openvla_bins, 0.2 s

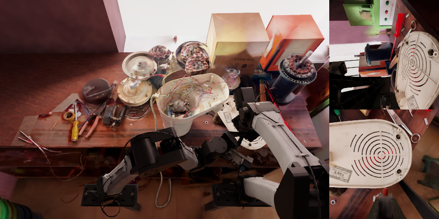R 327 85 791, 34 31 89, 52 73 -45, 18. L 305 102 793, 84 -38 38, -11 56 82, 12. Camera 858, -2 -50 -87

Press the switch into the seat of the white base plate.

128 128 128 128 128 128 0 128 128 128 128 128 128 75
